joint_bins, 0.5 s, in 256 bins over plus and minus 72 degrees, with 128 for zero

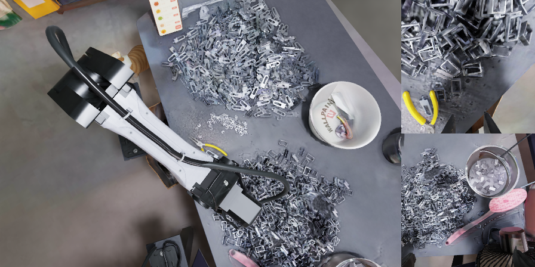R joints -13 79 99 -85 -6 -10, 279 -277 307, 44 1 -90, -1 -100 -2, 92. L joints -54 98 65 -58 0 2, 172 -7 66, 1 0 -100, -83 -56 -1, 26. Camera 148 -6 750, 6 19 -98, 96 -30 0

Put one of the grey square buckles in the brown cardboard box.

128 128 128 128 128 128 255 130 130 124 134 127 130 74
